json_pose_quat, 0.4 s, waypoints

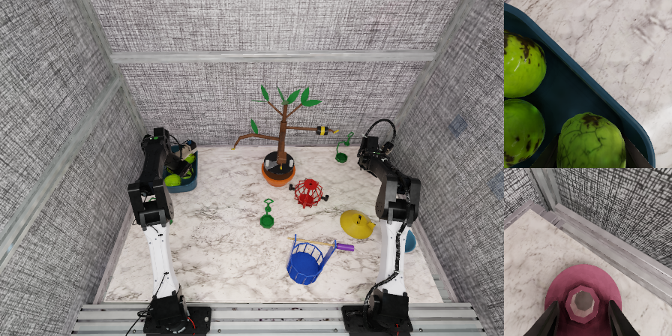R 592 -490 30, 42 -59 -69, -81 -58 1, 49. L 544 358 76, 31 -27 -91, -63 -78 2, 51. Camera -123 70 887, 64 0 -77, 0 -100 -1
{"right": {"position": [0.592, -0.490, 0.030], "rotation": [0.183, 0.820, -0.418, 0.347], "gripper": 0.049}, "left": {"position": [0.544, 0.358, 0.076], "rotation": [0.078, 0.923, -0.324, 0.194], "gripper": 0.051}}

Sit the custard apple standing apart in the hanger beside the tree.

{"right": {"position": [0.589, -0.488, 0.032], "rotation": [0.203, 0.799, -0.460, 0.329], "gripper": 0.050}, "left": {"position": [0.548, 0.360, 0.095], "rotation": [0.072, 0.921, -0.325, 0.200], "gripper": 0.045}}
